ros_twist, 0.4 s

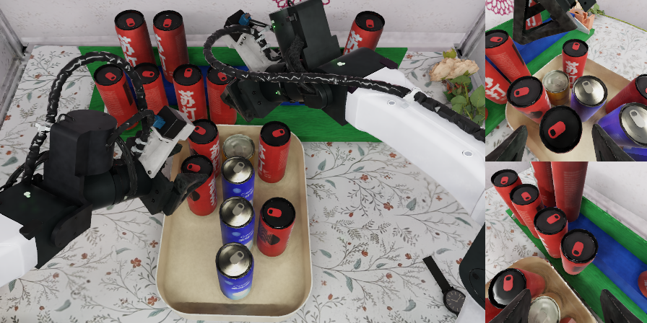R 441 3 207, 51 55 -65, 73 -69 -1, 67. L 304 89 178, 53 -67 -52, -78 -62 -1, 66. Camera -5 8 700, 52 -1 -86, 0 -100 1

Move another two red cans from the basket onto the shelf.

right_twist: {linear: {x: -0.132, y: -0.106, z: -0.061}, angular: {x: -0.18, y: 0.22, z: -0.22}}
right_gripper: {position: 0.066}
left_twist: {linear: {x: 0.000, y: 0.000, z: 0.000}, angular: {x: 0.00, y: 0.00, z: 0.00}}
left_gripper: {position: 0.066}
